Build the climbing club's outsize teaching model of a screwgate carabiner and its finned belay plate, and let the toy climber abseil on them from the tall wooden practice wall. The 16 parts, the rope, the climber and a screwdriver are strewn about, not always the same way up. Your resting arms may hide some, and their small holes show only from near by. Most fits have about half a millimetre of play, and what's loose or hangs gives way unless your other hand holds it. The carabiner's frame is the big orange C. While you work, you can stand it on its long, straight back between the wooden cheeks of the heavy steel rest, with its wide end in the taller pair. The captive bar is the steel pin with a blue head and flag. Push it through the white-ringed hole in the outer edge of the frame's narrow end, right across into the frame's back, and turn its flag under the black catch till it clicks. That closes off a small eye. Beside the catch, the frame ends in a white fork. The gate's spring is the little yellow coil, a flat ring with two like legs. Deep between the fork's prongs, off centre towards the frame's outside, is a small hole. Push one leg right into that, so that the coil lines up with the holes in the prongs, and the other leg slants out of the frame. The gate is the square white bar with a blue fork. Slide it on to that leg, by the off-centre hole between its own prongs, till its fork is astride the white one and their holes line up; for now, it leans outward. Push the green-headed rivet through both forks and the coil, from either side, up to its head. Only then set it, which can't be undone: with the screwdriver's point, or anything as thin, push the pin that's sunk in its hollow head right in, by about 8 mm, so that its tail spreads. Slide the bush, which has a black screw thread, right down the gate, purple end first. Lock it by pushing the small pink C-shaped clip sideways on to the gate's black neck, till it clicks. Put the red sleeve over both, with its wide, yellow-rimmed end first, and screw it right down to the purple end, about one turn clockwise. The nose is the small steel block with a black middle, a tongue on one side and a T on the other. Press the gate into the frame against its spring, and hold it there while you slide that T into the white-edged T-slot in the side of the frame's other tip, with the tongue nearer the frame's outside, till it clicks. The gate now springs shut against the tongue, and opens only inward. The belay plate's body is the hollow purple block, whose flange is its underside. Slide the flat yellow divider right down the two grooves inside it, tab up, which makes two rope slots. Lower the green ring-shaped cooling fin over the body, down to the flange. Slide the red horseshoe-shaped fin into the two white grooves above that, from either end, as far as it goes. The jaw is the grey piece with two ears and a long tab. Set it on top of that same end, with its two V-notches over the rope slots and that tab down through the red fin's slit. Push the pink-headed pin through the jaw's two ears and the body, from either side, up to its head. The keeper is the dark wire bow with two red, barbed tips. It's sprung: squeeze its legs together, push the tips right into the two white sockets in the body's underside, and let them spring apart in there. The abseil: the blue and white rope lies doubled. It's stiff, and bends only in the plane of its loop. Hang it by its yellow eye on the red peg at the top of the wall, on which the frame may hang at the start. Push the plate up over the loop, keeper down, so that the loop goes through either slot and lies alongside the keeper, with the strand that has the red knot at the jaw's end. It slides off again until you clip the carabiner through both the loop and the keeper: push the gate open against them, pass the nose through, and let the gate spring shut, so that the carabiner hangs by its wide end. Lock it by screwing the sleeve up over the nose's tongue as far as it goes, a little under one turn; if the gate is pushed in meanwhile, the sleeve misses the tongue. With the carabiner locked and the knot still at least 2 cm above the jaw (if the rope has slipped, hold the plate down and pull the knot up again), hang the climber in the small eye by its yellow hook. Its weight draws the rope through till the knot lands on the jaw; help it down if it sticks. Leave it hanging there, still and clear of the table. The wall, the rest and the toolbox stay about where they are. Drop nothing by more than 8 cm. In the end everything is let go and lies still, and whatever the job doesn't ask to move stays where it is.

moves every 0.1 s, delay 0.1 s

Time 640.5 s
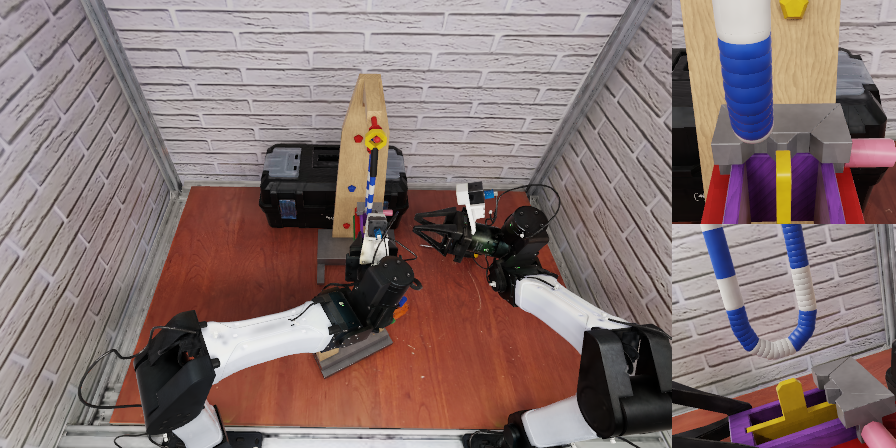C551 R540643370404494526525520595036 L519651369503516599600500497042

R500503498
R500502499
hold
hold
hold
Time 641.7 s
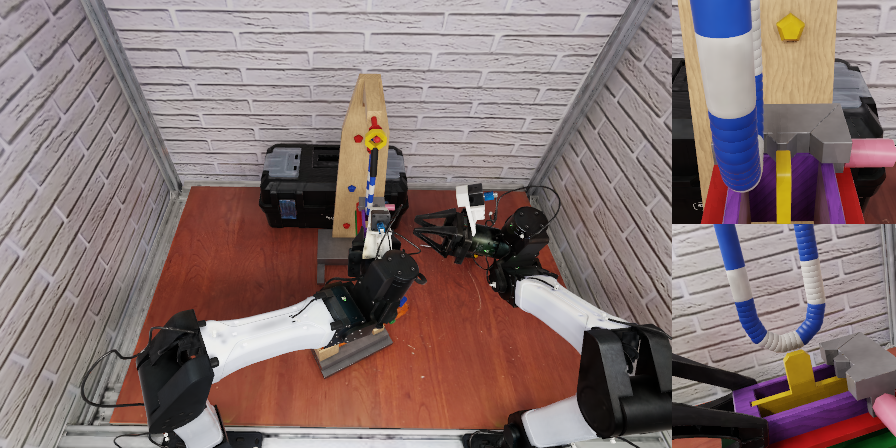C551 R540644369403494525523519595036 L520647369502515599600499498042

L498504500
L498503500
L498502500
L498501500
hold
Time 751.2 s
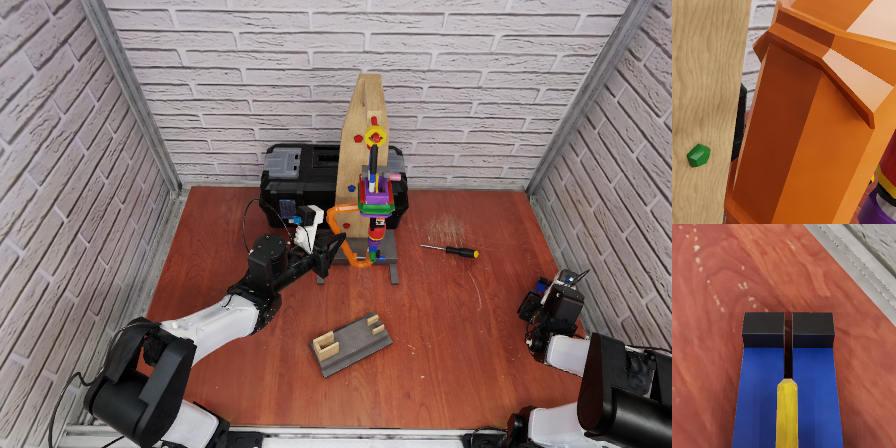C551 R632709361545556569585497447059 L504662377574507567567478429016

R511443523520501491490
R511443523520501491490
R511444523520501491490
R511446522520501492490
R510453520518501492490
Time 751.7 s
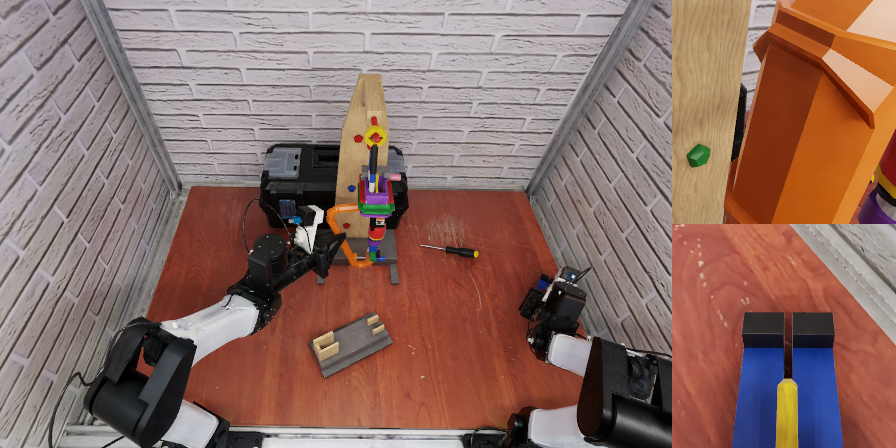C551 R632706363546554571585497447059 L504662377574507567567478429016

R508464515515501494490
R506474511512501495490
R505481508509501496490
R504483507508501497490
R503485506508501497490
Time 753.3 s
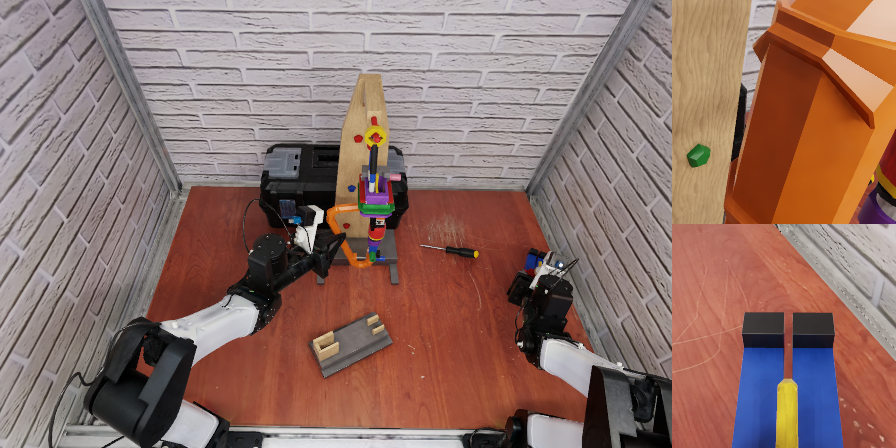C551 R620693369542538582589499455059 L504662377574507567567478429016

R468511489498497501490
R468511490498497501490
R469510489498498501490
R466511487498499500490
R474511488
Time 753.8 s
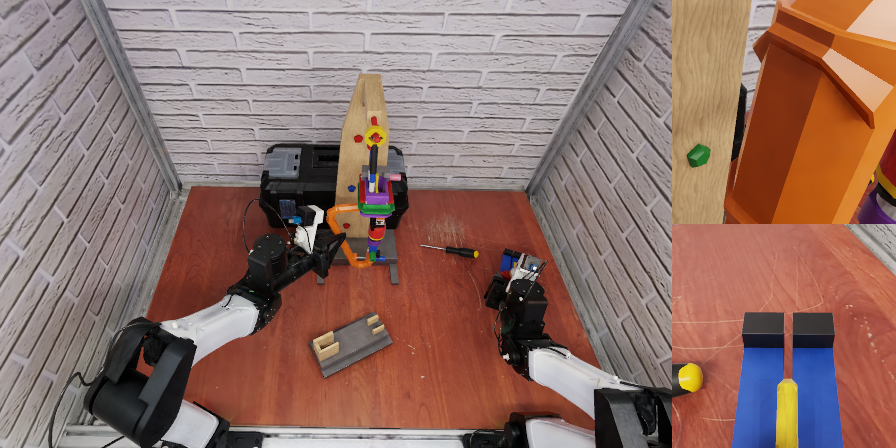C551 R604693368534538586593500464059 L504662377574507567567478429016

R475511489497499500490
R474512488497499500490
R470512487497500499490
R477511489497499499490
R477511490497500499490
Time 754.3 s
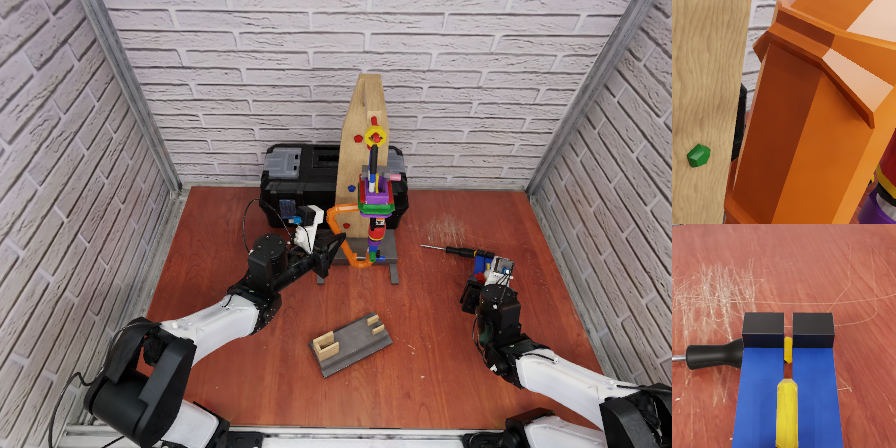C551 R588693367524537590596501474059 L504662377574507567567478429016

R477511490497501498490
R471512490497500497490
R475512493496499497490
R475509495497500497490
R475506497498501497490
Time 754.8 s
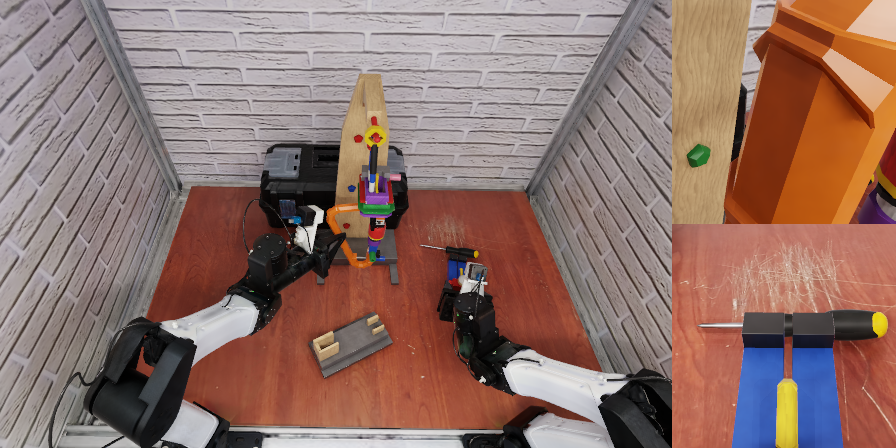C551 R574695364515538591599501483059 L504662377574507567567478429016

R470505496499501497490
R477506496498501497490
R477508496498501496490
R477508496498502495490
R473510495498502494490
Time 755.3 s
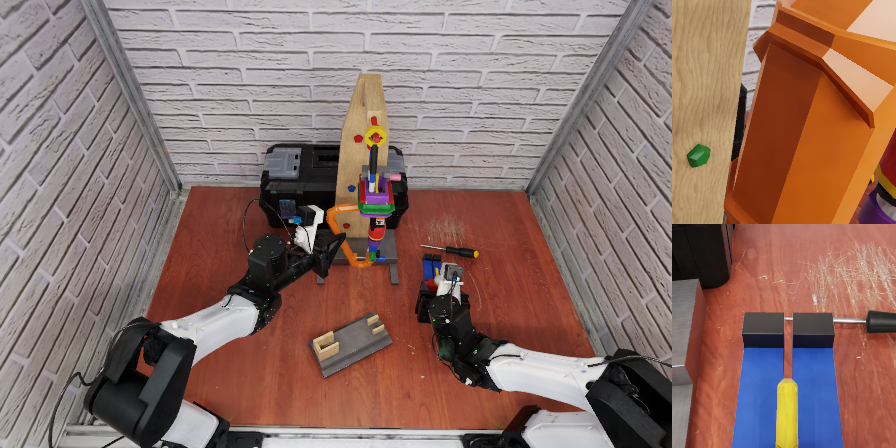C551 R559694364507537593600503491059 L504662377574507567567478429016

R466510494498499495490
R466510494498499495490
R473510495498500494490
R474511495498501493490
R474511495499502492490
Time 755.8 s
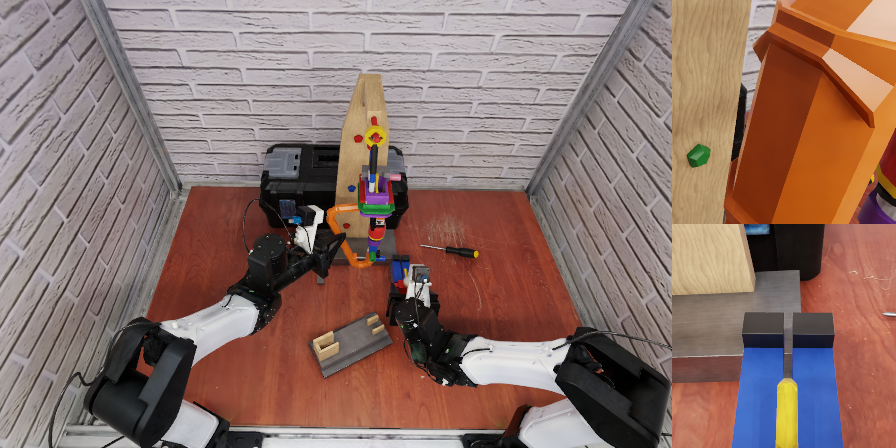C551 R540693363497536593600505501059 L504662377574507567567478429016

R479512495499503492490
R479513496498504492490
R482512497498505491490
R482512499498507491490
R485513498498507491490
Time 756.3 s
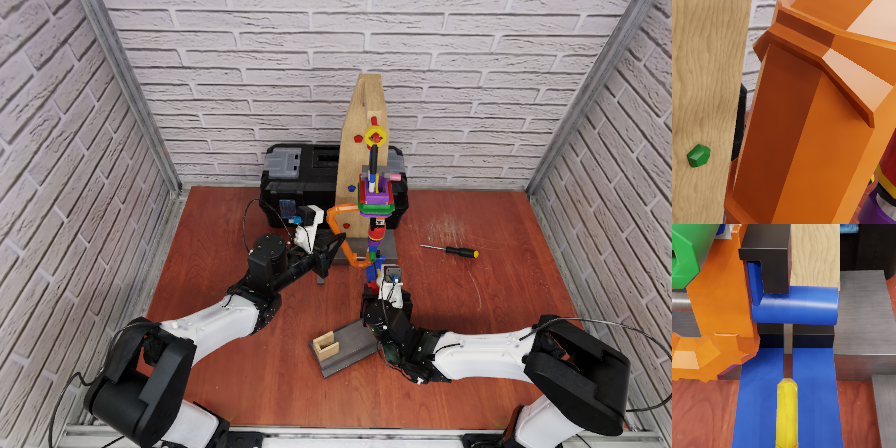C551 R525693363491536593600507507059 L504662377574507567567478429016

R494514497498507490490
R501514496499508489490
R505513497499508488490
R506512498499509488490
R506511498499508489490
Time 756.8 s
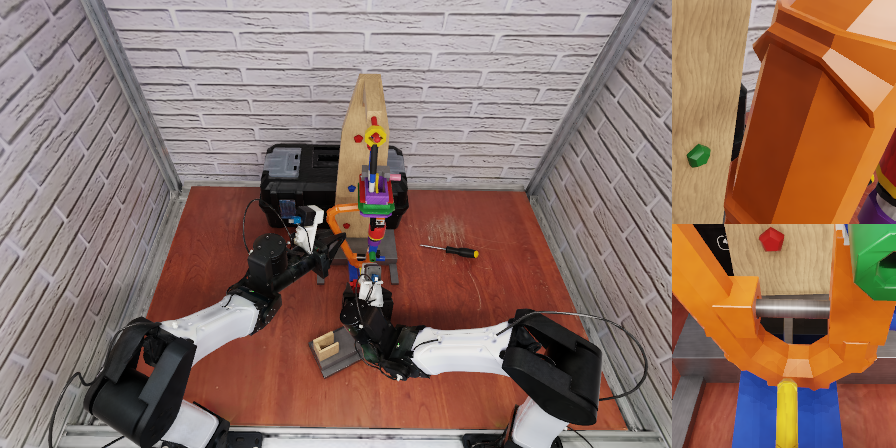C551 R515692363491536593599508507059 L504662377574507567567478429016

R509511497499507489490
R513507497499507488490
R516503498499507488490
R517503498499508488490
R517504498500507489490
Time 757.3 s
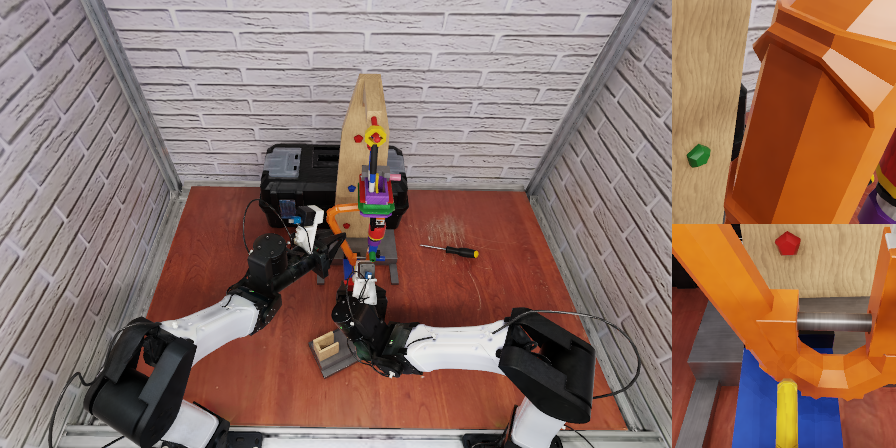C551 R512691363491537592599508507059 L504662377574507567567478429016

R518506497500507489490
R518506497500507489490
R518506497500507489490
R518506497500507490490
R517505498501507491490
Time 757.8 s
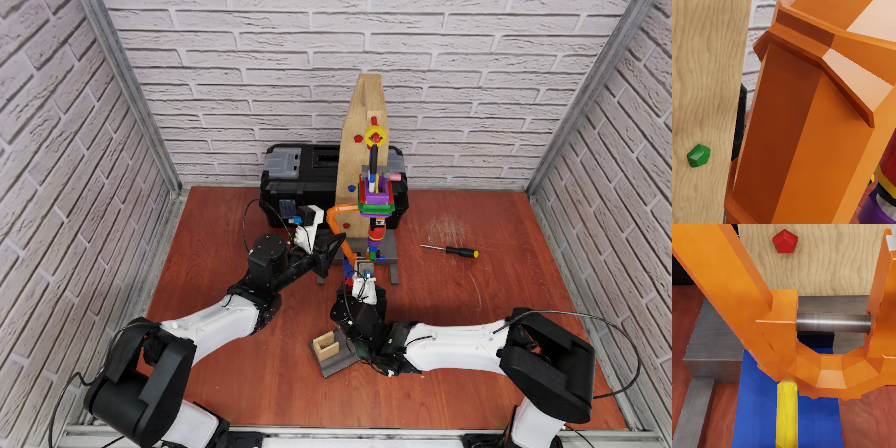C551 R513691363493538592600506506059 L504662377574507567567478429016

R514503498501506492490
R511502499501505494490
R508502499501503496490
R504501500
R502501500
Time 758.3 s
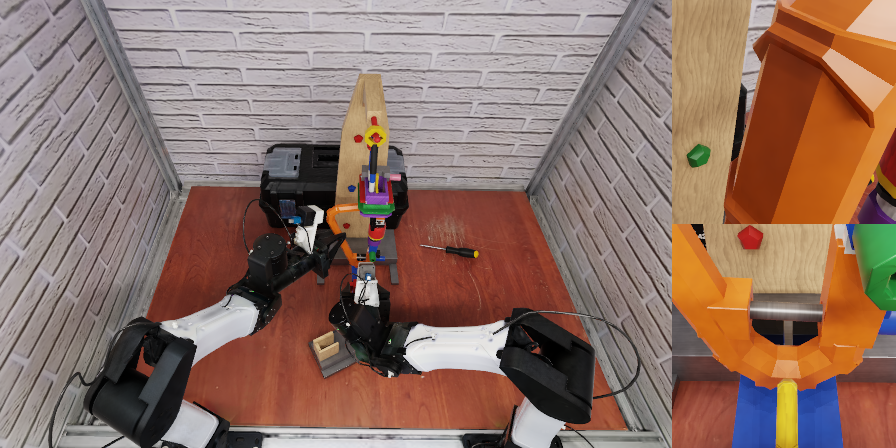C551 R516692362500537593600499501059 L504662377574507567567478429016

R501502500
R500502500
R500502500
R500502502498501499490
R499502505497502500490
R498501508496503500490
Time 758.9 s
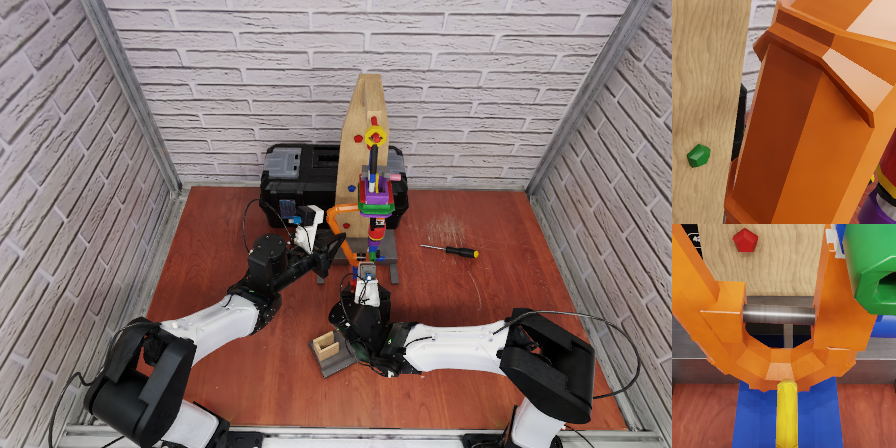C551 R516691363501537593600499500059 L504662377574507567567478429016

R498502508497503500490
R500505505497502500490
R502506504
R503506503
R502505503
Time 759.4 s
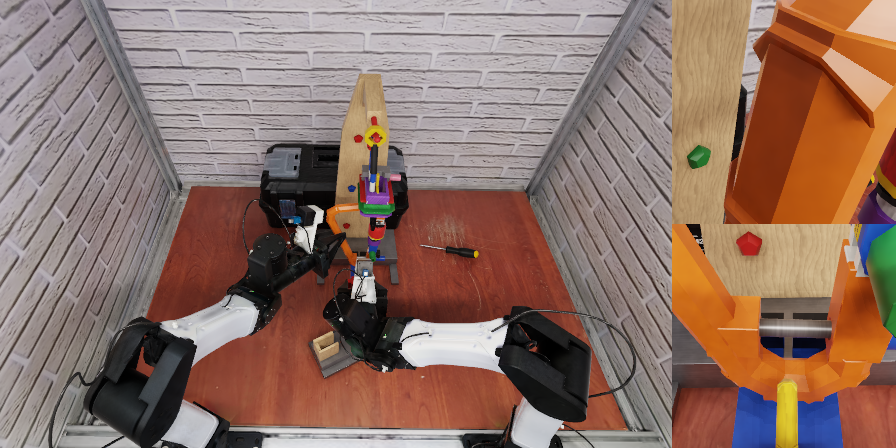C551 R515690363502539592600499498059 L504662377574506567567478429016

R502505503
R501505503
R500504502
R499503500
R498502499
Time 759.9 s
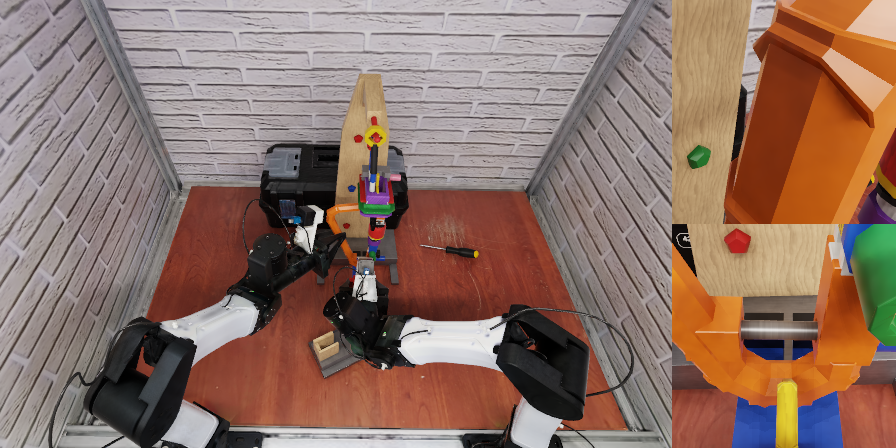C551 R516691364504540592600499497059 L504662377574506567567478429016

R498501499
R498500500
R498500505
R498500509
R498500509
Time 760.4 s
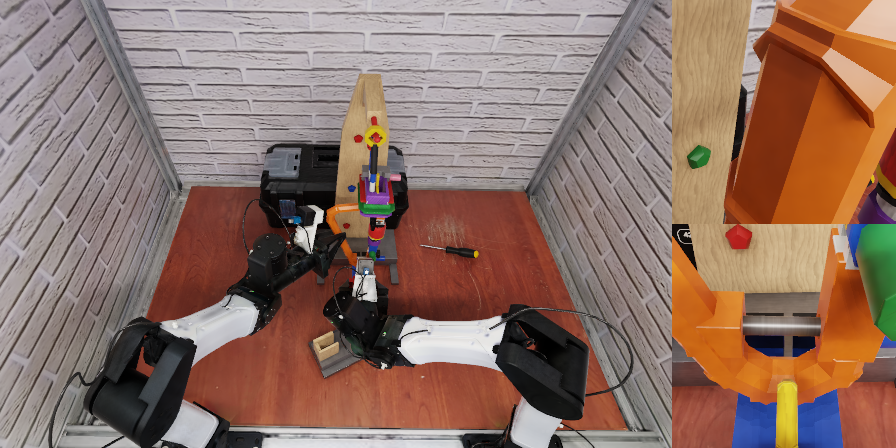C551 R516692365503540591600499497059 L504662377574506567567478429016

R499499510
R498499509501498499490
R497498511
R498498510
R498500510
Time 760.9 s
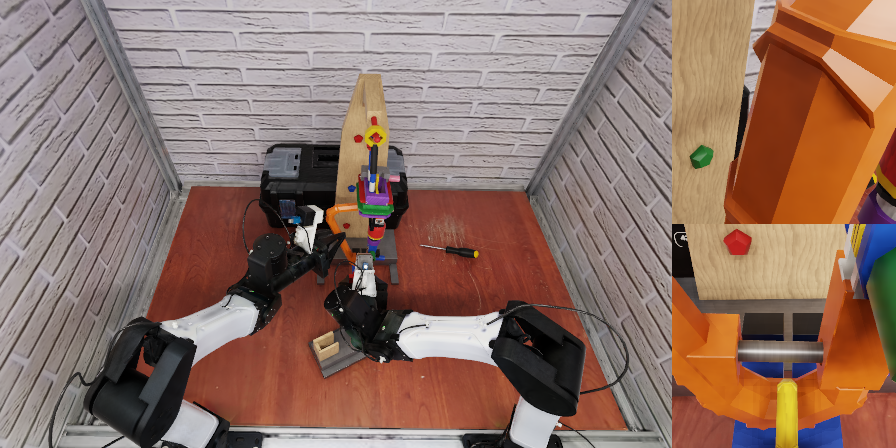C551 R516692368503541591600498497059 L504662377574507567567478429016

R498502509
R497502508
R496500506
R496498504
R496498503
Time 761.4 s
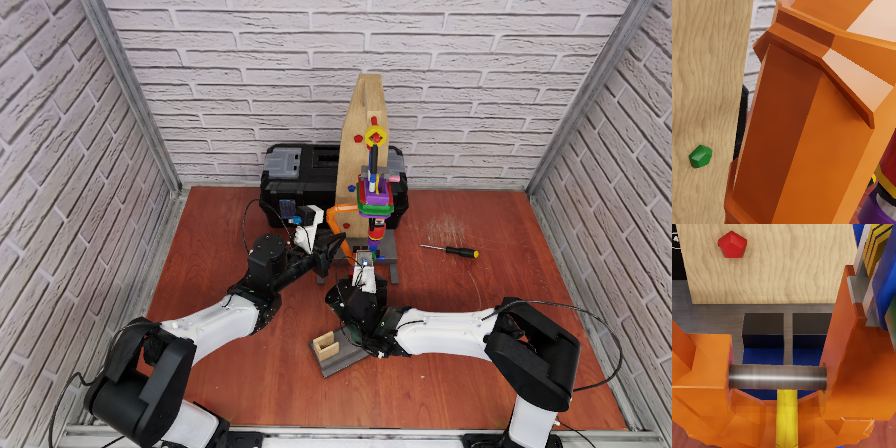C551 R516693370504541591600497497059 L504662377574507567567478429016

R496498503
R496498503
R497498502
R497498501
R498498501
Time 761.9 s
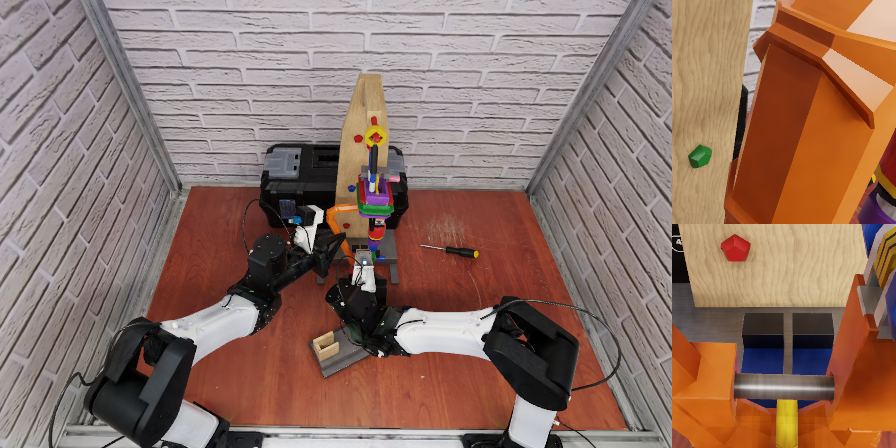C551 R516693371503541591600497498059 L504662377574507567567478429016

R499498500
hold
hold
hold
L500500500500500500524
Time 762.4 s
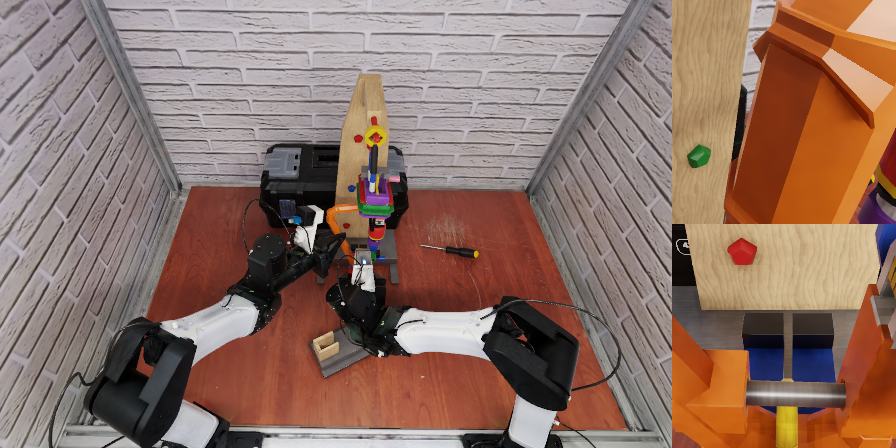C551 R515693371502540592600498498059 L504662377574507567567478429016

L500500500500500500524
L500502500500499501519
L499508500497499502500
L499510500497499503500
L498510501497499503500
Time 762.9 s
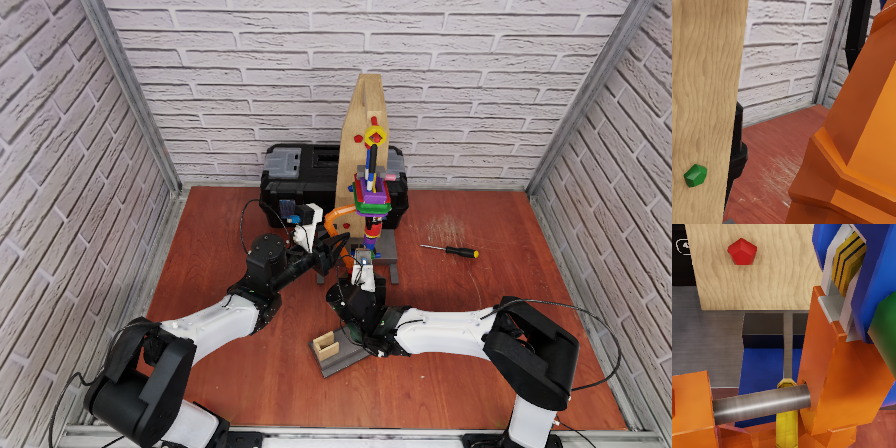C551 R515693371502540592600498498059 L504659377574503567566479428039

L499510500497499503500
L499508500497499502500
L499506500
L499503501
L499501500
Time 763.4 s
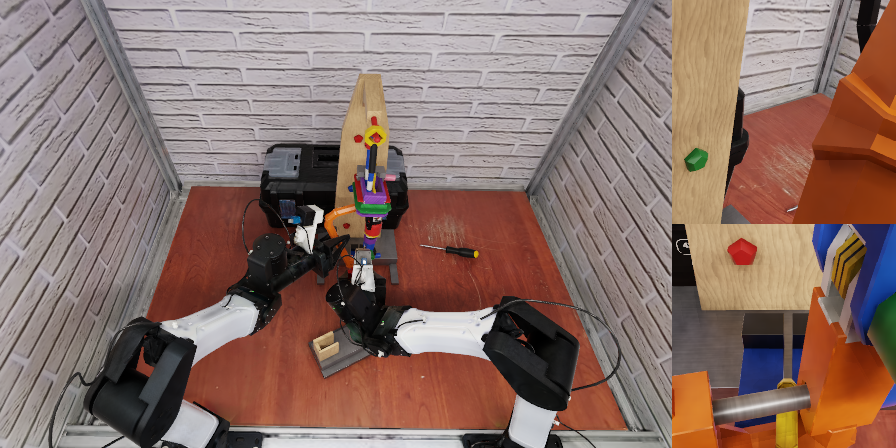C551 R515693371502540592600498498059 L504661377574506567566478428039

hold
hold
hold
L489500490
L478499480
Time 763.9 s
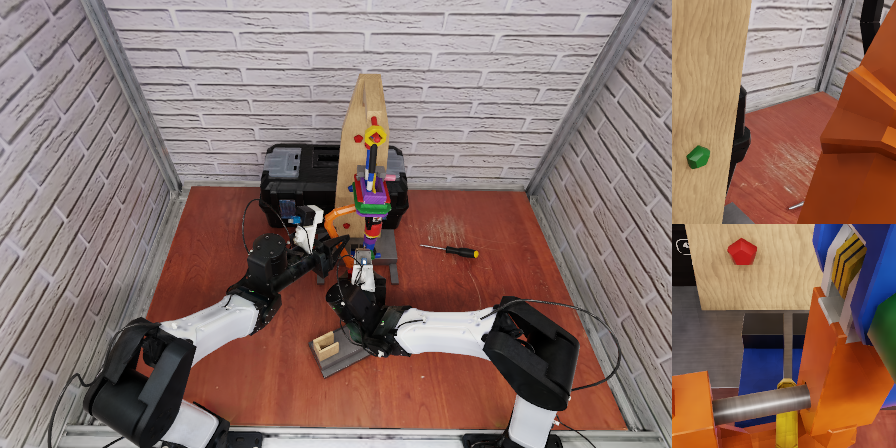C551 R515693371502540592600498498059 L504661377574506567567478429039

L478499479
L476489477499503496500
L477482475498506493500
L477472473496509488500
L481461472494512484500
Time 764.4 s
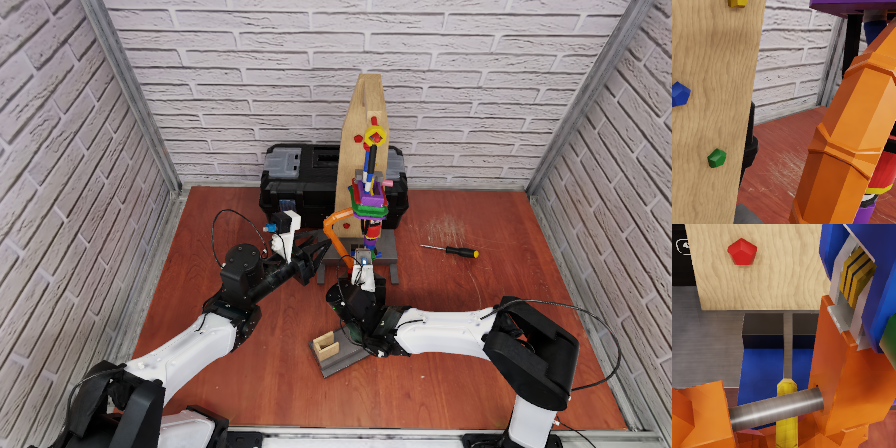C551 R515693371502540592600498498059 L493654369573500568567478429039

L486457474493514481500
L487456475491515480500
L487450476492516479500
L486443475493516478500
L492456481496513484500
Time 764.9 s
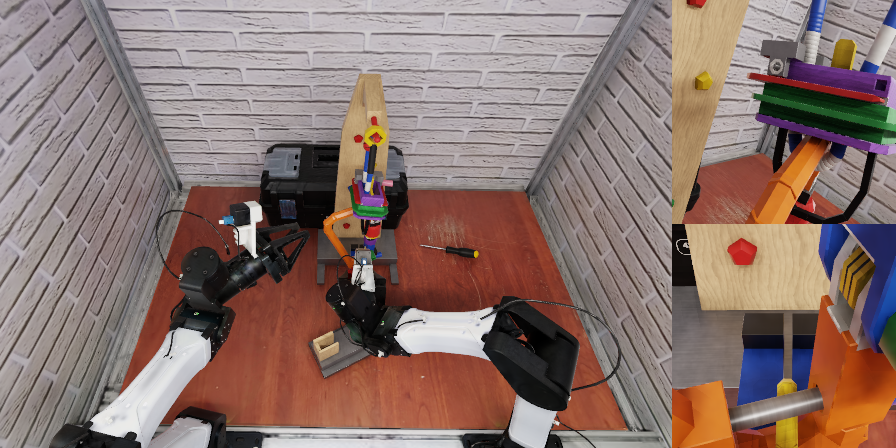C551 R515693371502540592600498498059 L484636361578486561552461424039

L499473486497510490500
L503488493497507495500
L503494497498505497500
L502494499499503498500
L501494499
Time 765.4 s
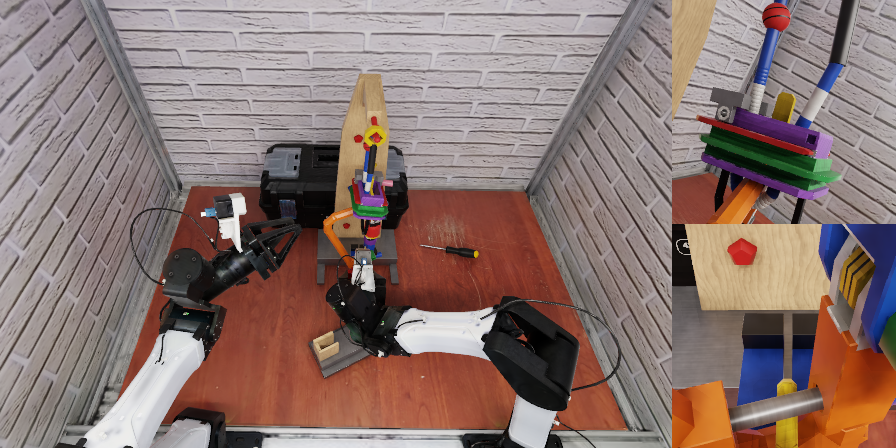C551 R515693371502540592600498498059 L483629357581479555542454422039

L501495500
L500497501
L500500502
L500502502
L500502502
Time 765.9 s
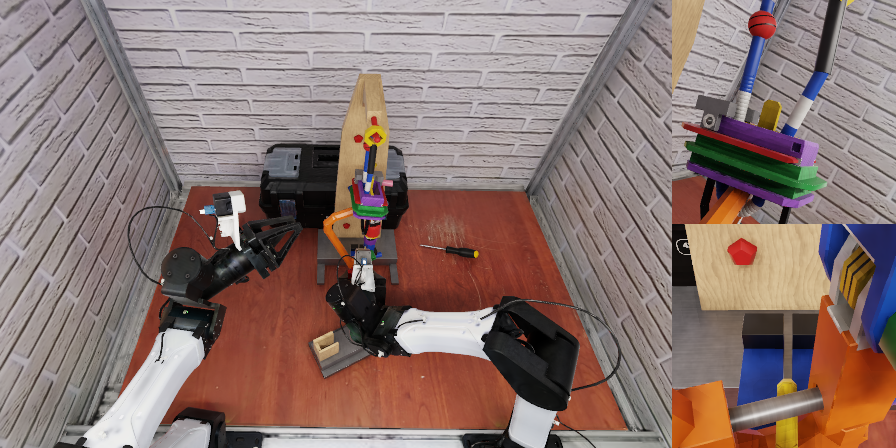C551 R515693371502540592600498498059 L483627357582478553539454421039

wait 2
R500502500
R501505500
R501507500
R500509500
R500510500
R499511501
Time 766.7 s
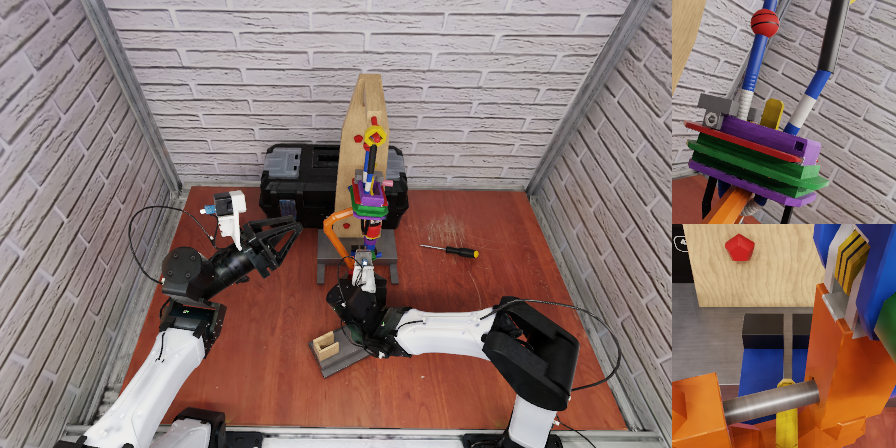C551 R516693371502540592600498498059 L483627357582478554539453421039

R499513501
R499515501
R499518500
R500520500
R500521500
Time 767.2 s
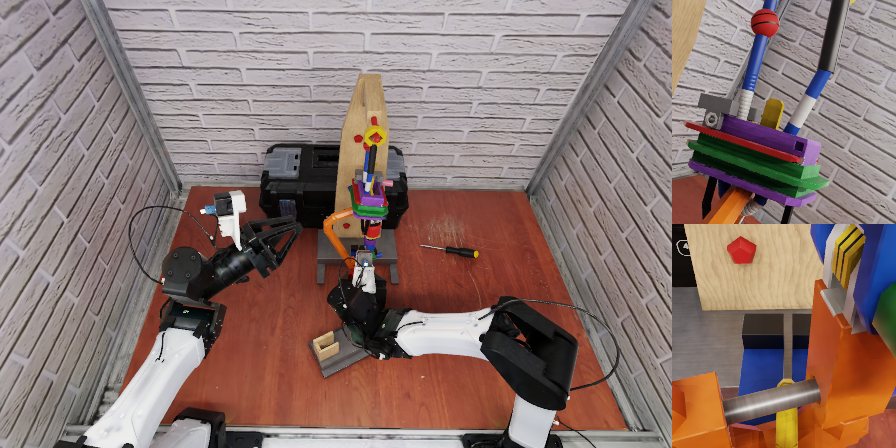C551 R515694371501539592600500498059 L483627357582478554539453421039

R500521500
R500519500
R501519500498500497490
R502519499497500496490
R502519499497500496490
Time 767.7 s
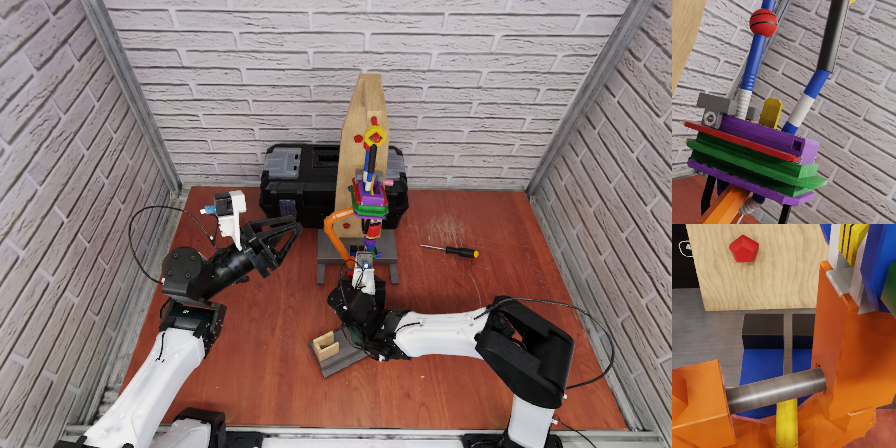C551 R515695371501538593600502498059 L483627357582478554539453421039

R502519499497500496490
R502519499497500496490
R502518498497500496490
R502516498497499496490
R502511498497499497490
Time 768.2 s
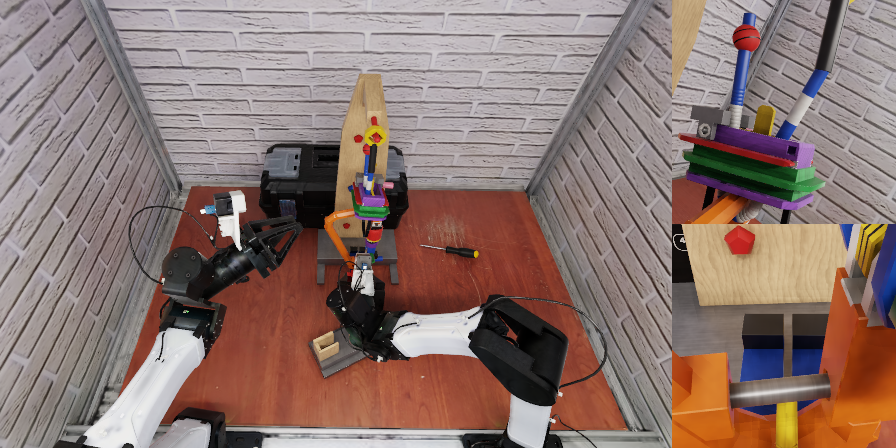C551 R515697372502538593600501497059 L483627357582478554539453421039

R500500500500500500490
hold
hold
hold
R500500500500500500534
R500500500500500500534
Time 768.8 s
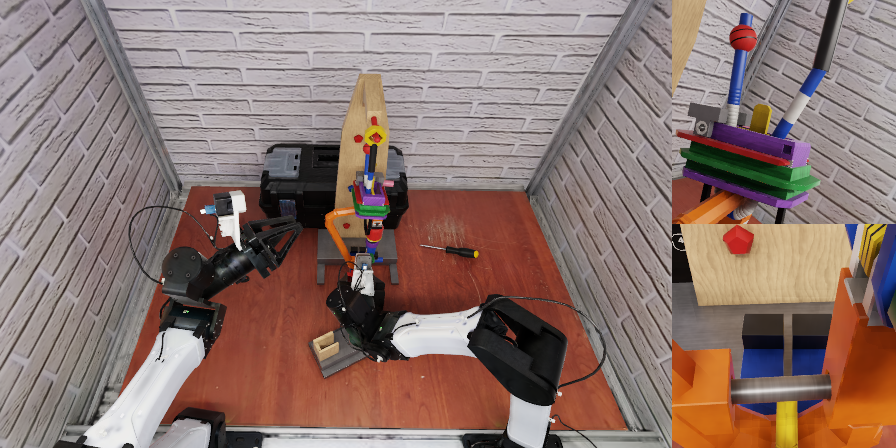C551 R515697372502537593600501497061 L483627357582478554540454421039

R500501500500500500529
R499509496496497497500
R499513495494496495500
R499513495494496495500
R499513495494496495500
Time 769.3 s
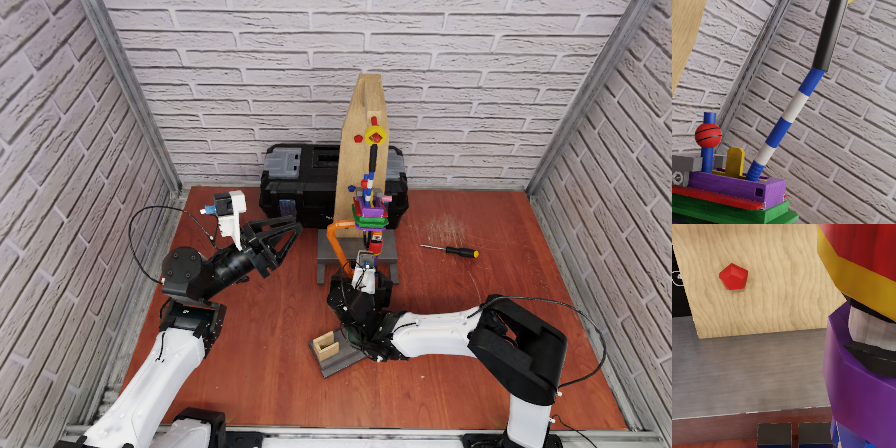C551 R515694373504533594600505494092 L483627357582478554540454421039

R499509497495497497500
R499507497497498498500
R500504499
hold
hold
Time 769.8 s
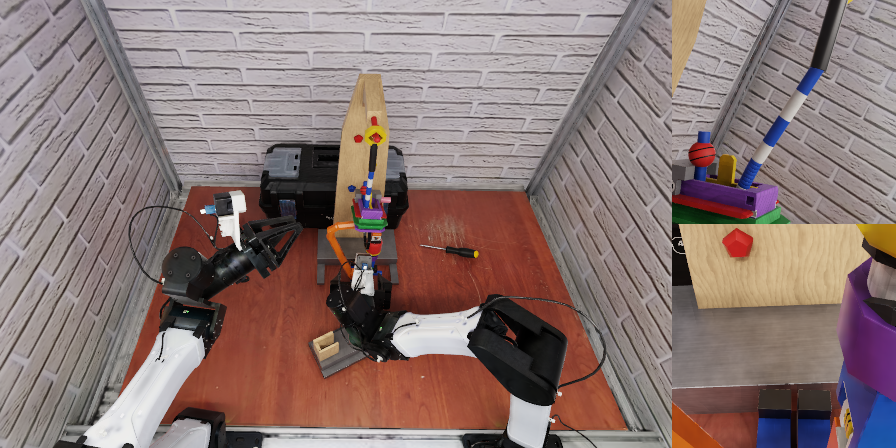C551 R515697372502537593600501497092 L483627357582478554540454421039

hold
hold
hold
R500493491
R500486483
